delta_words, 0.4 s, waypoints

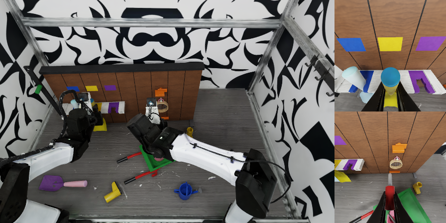R -43 632 465, -4 51 86, 100 0 4, 16. L -306 669 563, -8 24 97, 100 1 8, 23. Camera 870, 1 78 63, 100 -2 0

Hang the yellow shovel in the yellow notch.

R close 14 L right 1 down 3 away 11 tipaway 2 close 11
